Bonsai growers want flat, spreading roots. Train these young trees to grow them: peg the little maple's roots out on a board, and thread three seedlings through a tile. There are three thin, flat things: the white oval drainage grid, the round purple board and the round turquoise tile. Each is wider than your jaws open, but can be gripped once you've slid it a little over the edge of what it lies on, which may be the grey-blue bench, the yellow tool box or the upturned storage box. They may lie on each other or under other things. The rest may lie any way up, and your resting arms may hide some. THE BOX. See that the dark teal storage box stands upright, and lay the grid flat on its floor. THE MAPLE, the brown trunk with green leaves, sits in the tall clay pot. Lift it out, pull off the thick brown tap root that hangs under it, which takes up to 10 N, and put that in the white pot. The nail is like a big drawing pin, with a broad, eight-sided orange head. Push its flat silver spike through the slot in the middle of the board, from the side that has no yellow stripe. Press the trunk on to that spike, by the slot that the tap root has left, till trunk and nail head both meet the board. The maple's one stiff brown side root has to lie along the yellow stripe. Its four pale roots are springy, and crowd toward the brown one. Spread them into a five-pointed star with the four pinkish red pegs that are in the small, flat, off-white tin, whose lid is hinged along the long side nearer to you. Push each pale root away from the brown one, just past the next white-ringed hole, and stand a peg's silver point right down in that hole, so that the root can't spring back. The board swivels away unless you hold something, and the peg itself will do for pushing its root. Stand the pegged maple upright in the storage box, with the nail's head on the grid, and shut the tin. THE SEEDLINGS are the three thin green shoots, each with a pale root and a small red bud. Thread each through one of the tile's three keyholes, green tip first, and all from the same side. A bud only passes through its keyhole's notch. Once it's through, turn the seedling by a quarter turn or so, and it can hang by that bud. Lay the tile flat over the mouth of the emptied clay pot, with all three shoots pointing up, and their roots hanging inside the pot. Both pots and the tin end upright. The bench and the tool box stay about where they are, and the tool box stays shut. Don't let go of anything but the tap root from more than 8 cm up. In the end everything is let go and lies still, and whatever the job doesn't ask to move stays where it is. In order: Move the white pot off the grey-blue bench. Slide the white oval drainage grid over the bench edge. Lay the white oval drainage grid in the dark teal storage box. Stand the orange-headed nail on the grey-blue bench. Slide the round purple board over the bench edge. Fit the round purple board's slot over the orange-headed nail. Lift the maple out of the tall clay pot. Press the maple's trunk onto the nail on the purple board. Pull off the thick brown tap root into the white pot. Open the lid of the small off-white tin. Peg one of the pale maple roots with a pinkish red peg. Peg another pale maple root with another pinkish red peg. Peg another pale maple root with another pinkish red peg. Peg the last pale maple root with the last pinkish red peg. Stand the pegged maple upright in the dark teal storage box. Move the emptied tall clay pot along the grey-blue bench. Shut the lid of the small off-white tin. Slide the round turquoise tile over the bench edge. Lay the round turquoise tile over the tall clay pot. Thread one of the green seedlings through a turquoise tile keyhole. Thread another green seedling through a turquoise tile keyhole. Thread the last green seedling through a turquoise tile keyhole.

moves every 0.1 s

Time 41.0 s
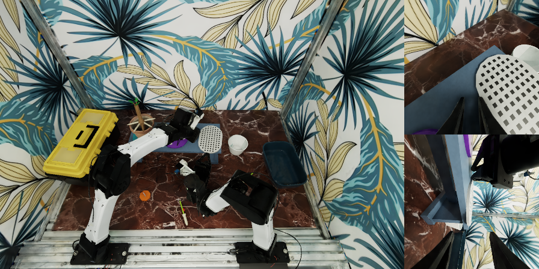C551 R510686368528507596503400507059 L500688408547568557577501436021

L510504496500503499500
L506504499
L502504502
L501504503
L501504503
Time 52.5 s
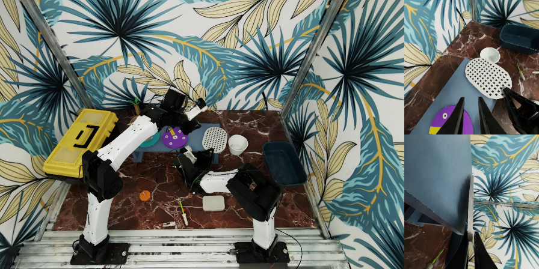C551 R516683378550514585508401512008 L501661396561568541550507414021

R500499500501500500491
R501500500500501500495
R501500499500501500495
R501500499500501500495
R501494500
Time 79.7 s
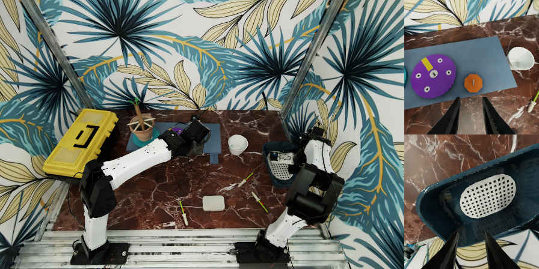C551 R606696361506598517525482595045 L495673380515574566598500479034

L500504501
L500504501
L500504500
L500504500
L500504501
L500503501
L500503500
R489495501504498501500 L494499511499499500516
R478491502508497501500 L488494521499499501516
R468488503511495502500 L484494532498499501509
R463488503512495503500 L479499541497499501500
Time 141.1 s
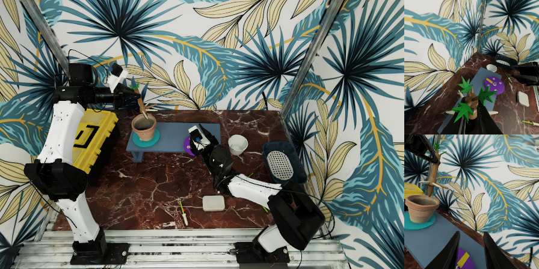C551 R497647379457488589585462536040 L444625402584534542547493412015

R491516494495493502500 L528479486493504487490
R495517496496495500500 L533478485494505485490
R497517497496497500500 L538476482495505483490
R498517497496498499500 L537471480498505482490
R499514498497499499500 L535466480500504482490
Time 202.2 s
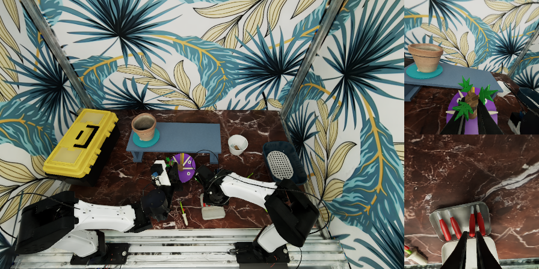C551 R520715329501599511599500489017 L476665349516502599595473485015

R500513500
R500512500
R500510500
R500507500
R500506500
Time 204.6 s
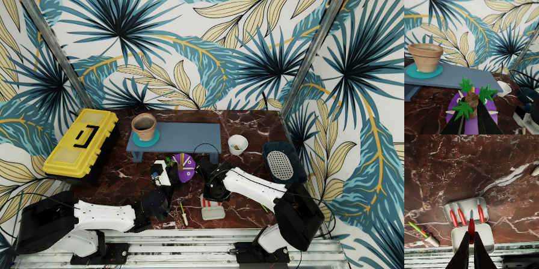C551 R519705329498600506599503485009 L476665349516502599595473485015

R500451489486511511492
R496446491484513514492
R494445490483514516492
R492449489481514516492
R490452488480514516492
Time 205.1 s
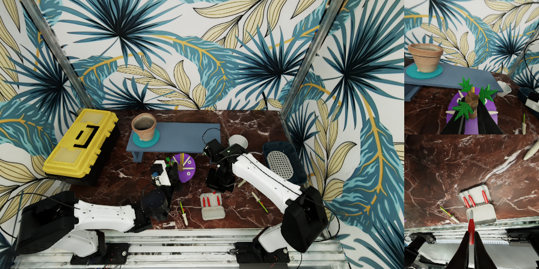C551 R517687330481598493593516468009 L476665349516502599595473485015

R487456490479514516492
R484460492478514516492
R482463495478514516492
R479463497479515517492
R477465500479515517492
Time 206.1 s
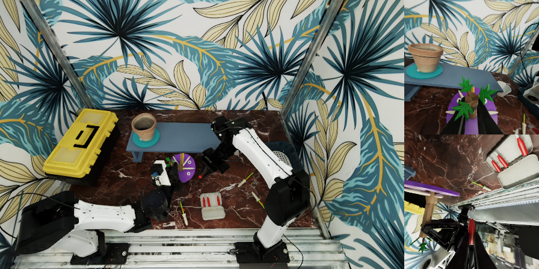C551 R502668336442575469566521428009 L476665349516502599595474485015

R464477520481516520492
R463480523483515519492
R471482519487512516492
R475485518490510514492
R478486517492508513492
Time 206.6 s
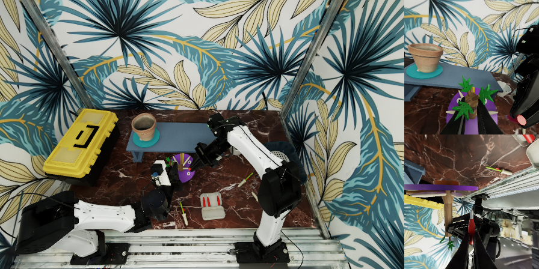C551 R492667342427560467551516416009 L476665349516502599595474485015

R480489516493507512492
R482492514494506510492
R484493511495505509492
R488492507496503508492
R493496505496502507492
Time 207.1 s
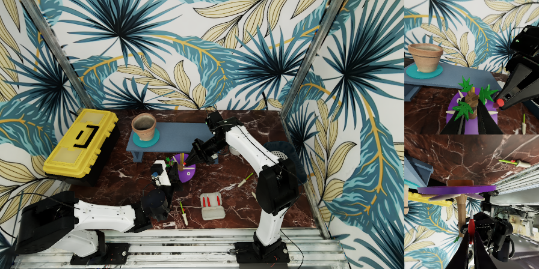C551 R488666347421554470544516412009 L476665349516502599595474485015

R496499504496501506492
R497502502496500505492
R498503503496500504492
R498501502497500504492
R499498502498500505492
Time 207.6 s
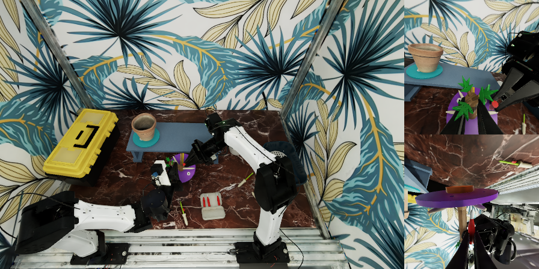C551 R487669348421553469544514411009 L476665349516502599595474485015

R499495501498500505492
R499494501498500505492
R498493500498500505492
R498493500498500505492
R499495500499499504492
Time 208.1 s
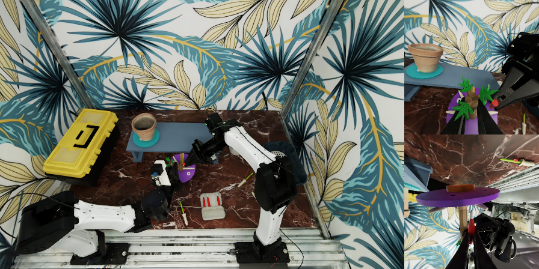C551 R487668348420551469543514411009 L476665349516502599595474485015

R499497500
hold
R499498500
R500498500
hold
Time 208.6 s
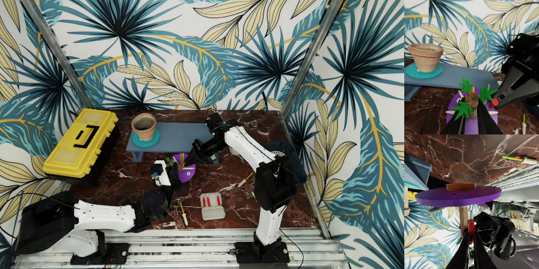C551 R487668348419549468543514411009 L476665349516502599595474485015

hold
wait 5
R501503501502500499492
R503507502504499499492
R504511503504499499492
R505514504503499499492
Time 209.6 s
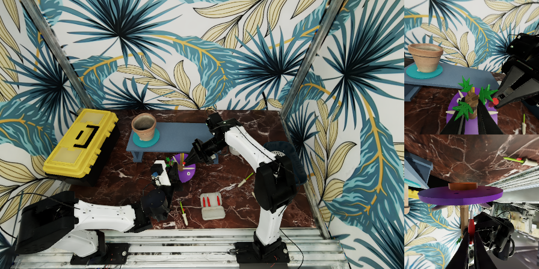C551 R487668348419549469544517412009 L476665349516502599595474485015

R504513504
R503513502
R502512501
R502510500
R502511498
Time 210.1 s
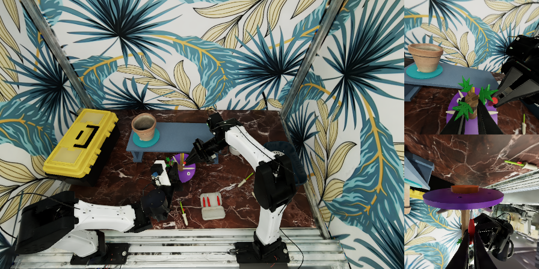C551 R488669349419549469545519412009 L476665349516502599595474485015

R503511495
R503511493
R502507492
R501504492
R500501490
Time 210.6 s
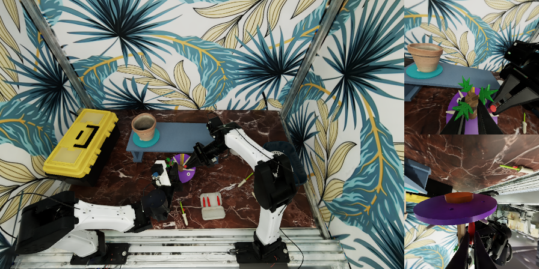C551 R488674348419549468545517412009 L476666349517502599595475484015

R499500489
R499500489 L500498500
R498501489 L500498500
R497501488 L500498500
R496501489 L500498500
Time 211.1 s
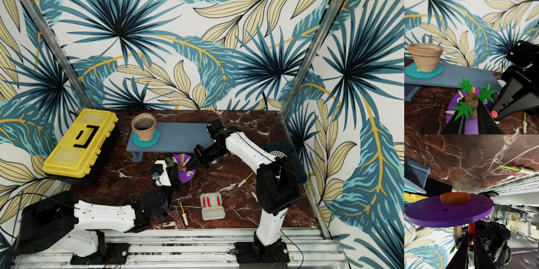C551 R488674346419549469544518412009 L476666349517502599595475484015

R496501490 L500498500
R497500492 L500498500
R498499493 L500498500
R499498494 L501498500
R500498494 L501498500
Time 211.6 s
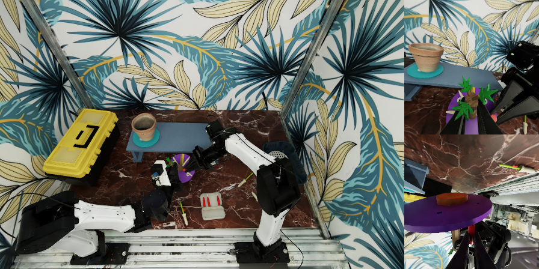C551 R487675345419549469544517412009 L476666349516502599596474485015

R500499493 L501498500
R500499493
R500499494
R500499497
hold
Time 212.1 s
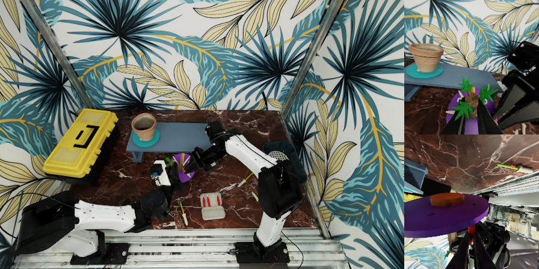C551 R487675343419551470544518412009 L476665349516501599595473485015

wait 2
R500499500
R499498500
R499496499
R498495499
R498496498
R497497498
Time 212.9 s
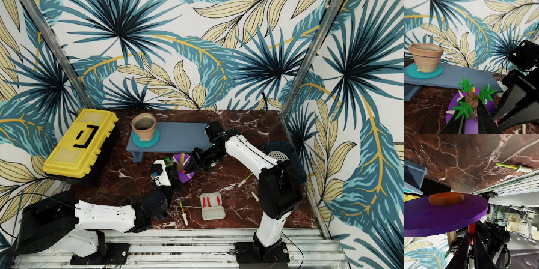C551 R487674343420551469544517412009 L476665349516501599595473485015

R498498498
R498499499
hold
R499498501
R499498501
R499498501
R499498501
R499498501
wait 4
R499500500
R499501500
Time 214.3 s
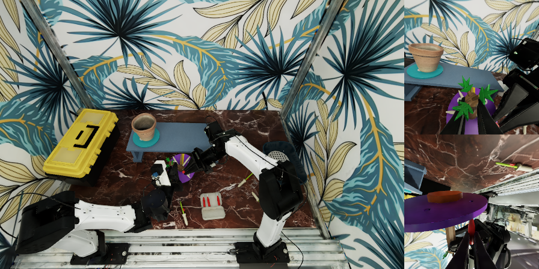C551 R487674342420551470544517412009 L476666349516502599595474485015

R499502500
R499504500
R499504499
R500504499
R500504498
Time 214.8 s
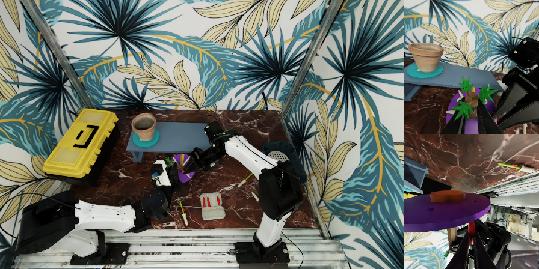C551 R486674343419551470544519412009 L476666349516502599595474485015

R500504498
R500504498
R500504498
R500503498
R500503498
R500502499
hold
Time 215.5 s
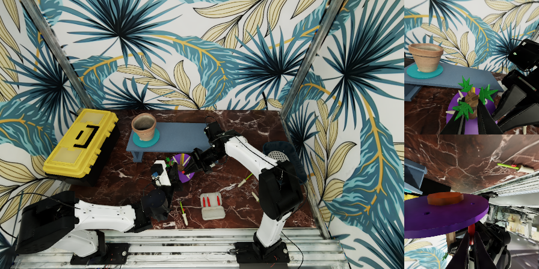C551 R486675342419551470544518412009 L476666349516502599595474485015

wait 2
R501502500
R501503501
R502505502
R502507502
R502507502
R502507503
R502506504
R502505504
R502505503
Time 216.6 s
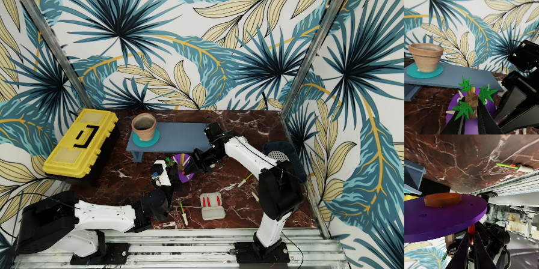C551 R486675342419550469544517412009 L476666349516502599595474485015

R502505503
R501505503
R500504502
R501502502
R501502501
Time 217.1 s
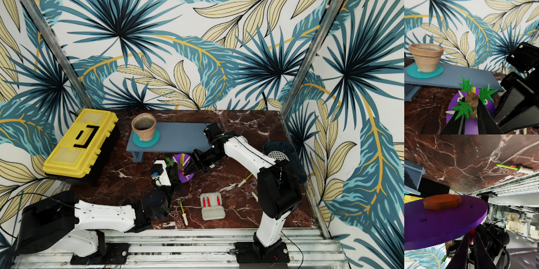C551 R486676342419550468545517412009 L476666349516502599595474485015

R501501501
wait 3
R500499500
R499497499
R499495499
R498494498
R499494499
R500494500
R500494500
R500494500
R499494500
R499494500
R499494500
R500494501
R500494501
R500495500
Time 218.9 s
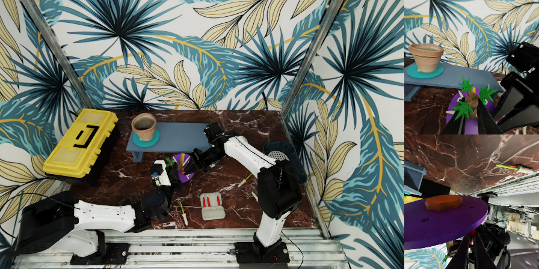C551 R486676342420551469544517412009 L476665349516502599595473485015

R500496499
R500496500
R500496500
R500496499
R500497499
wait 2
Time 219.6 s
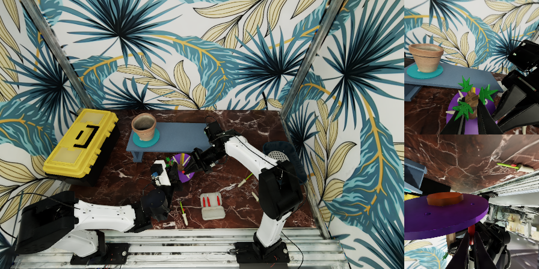C551 R486675342419551470544518412009 L476665349516502599595473485015

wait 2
R500502500
R501503501
R501505501
R502507501
R501507501
R501507500
R501507500
R501507500
R501507500
R501507500
R501506500
R501506499
R500505500
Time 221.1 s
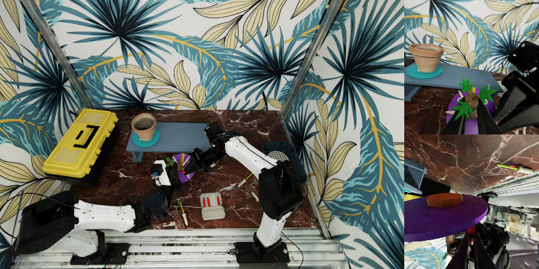C551 R487675342419551469545518412009 L476665349516502599595473485015

R500504500
R500503500
R500503500
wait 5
R501502501
R501504502
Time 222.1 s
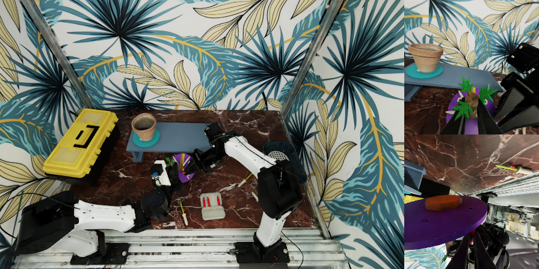C551 R487676342419550469545517412009 L476665349516502599595474485015

R502505502
R502506502
R502506502
R502506503
R501504502
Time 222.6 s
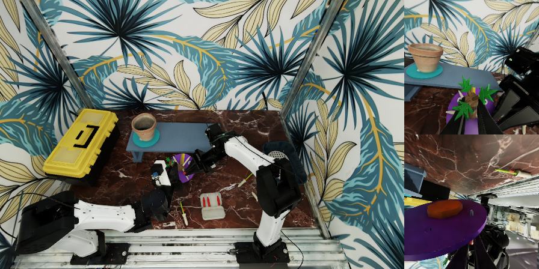C551 R488679343419550469545517412009 L476666349516502599595474485015

R501502501
hold
hold
hold
R501501501501500500514
R501501501501500500508
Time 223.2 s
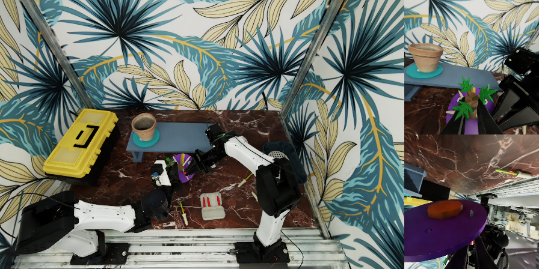C551 R488679343419550469545517412015 L476666349516502599595474485015

R501501501501500499505
hold
hold
R499499502
R499499502
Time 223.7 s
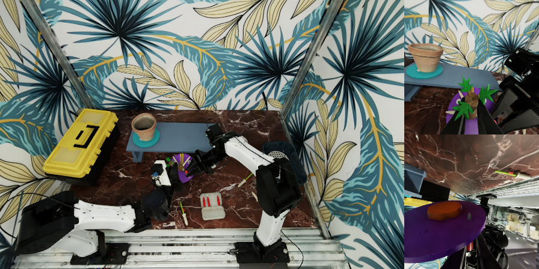C551 R488679343419550469545517412017 L476666349516502599595474485015

R504495503
R508491504500500501500
R516486506
R522482507
R522484500504495496500 L501503496502507504490
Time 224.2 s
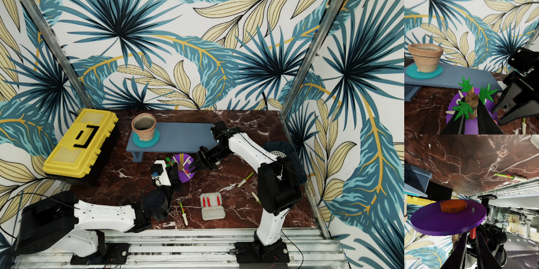C551 R493677347419551471544519412017 L476665349517502599595474484015

R519487492509491493500 L502505492504514508490
R517494485513487489500 L502508489506520511490
R517500483516487487500 L503506487508523513490
R517501483518486485500 L504503488509524512490
R517500483520485485500 L506502487510525512490
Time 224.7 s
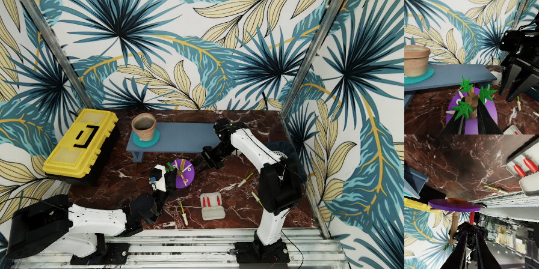C551 R499678345431566470558525422017 L476670346538501592592487462015

R517499483522485486500 L507502485510525512490
R518501485522485486500 L508502484510526512490
R518505485522486486500 L508502483510527512490
R519510486521486485500 L508503483511527512490
R519513488521486485500 L508507481510527514490
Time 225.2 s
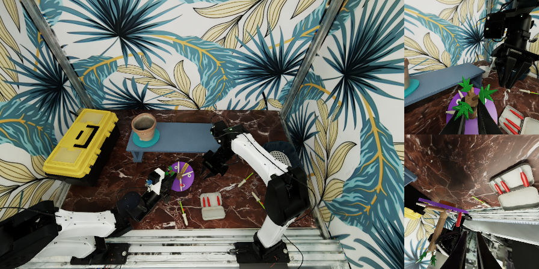C551 R505681340449583477575531441017 L477671342563499578578503437015

R518513491523486486500 L509511479510528515490
R517514493524486486500 L509512478509528515490
R517514495524486486500 L508514477509528516490
R516514497525486487500 L508516476509528516490
R516516499525487487500 L507517475509529516490
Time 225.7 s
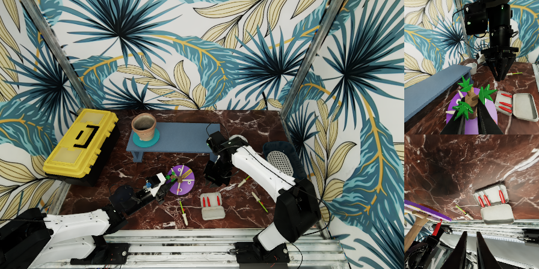C551 R512688335467594490589527464017 L479673338582503557555520419015

R516517499525487487500 L506518475508529516490
R515517501525487487500 L506517475508529516490
R514519502526487487500 L506513475509529515490
R514519504526487488500 L506508477510529513490
R514520504526487488500 L505507477510529513490
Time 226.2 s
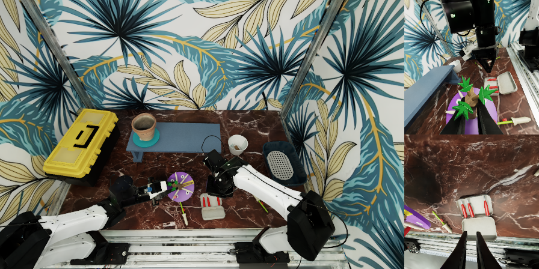C551 R518699330484598508598517487017 L480678332594516530523534409015

R513519507526488489500 L504509478509528513490
R508511510521492493500 L502509480506522510490
R505508511519494495500 L501511481505520509490
R502505512518495496500 L499514483503518509490
R503507508517495496500 L499512486503517509490
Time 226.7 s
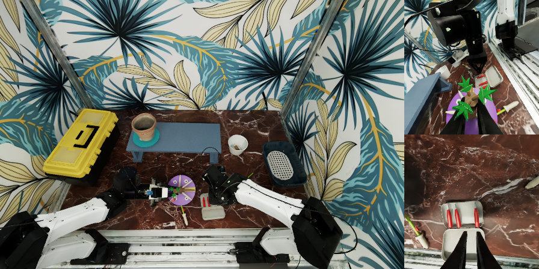C551 R522707329493597524600507502017 L482680327596525509497543410015

R502503507514496497500 L499509489503513507490
R501501508512497498500 L498508489502512506490
R500499509511498499500 L498508489501511505490
R500501507511498499500 L498507490500511505490
R501502505510498499500 L498506491500510504490
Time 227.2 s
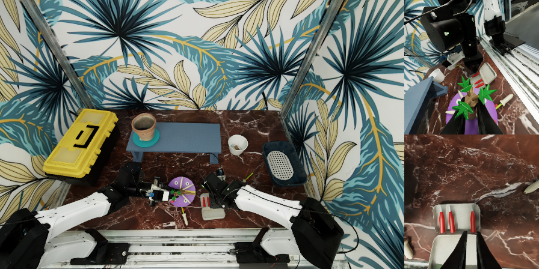C551 R524711329496595532600501507017 L482682325595531499484546413015

R501501505510498499500 L497505491500510504490
R501500505510498500500 L497506490500509504490
R499497506509499500500 L497504491499508502490
R498495506507499501500 L497503492498506501490
R497493507506500502500 L498502494498505500490
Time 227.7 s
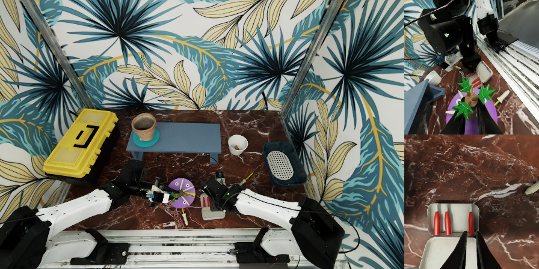C551 R525713329497593536600499510017 L482683324594535495478547415015

R498494506506500502500 L498501495498504500490
R499494506505501501500 L498500496498504500490
R499494505505501501500 L498499496498503500490
R500495504504501501500 L499499496498503500490
R499497502503500501500 L499500496
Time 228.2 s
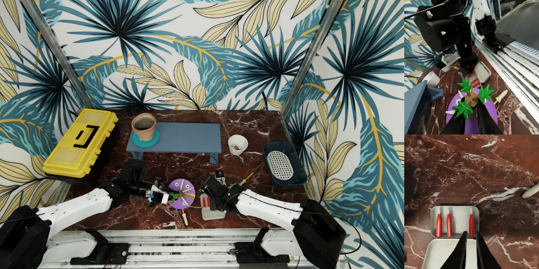C551 R524711330496592539600500509017 L482683323593535492475546415015

L499500497
hold
hold
hold
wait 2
R499506499
